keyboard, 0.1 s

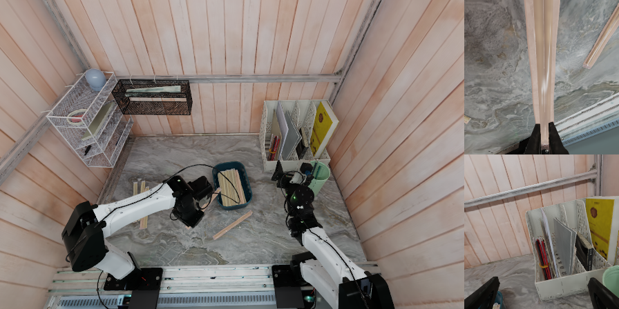R 224 626 459, 6 -4 100, 98 21 -5, 91. L -158 770 293, -1 100 -2, 82 0 -57, 9. Camera 885, 0 77 63, 100 0 0

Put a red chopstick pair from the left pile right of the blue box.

L> d14 s2 e2 x9
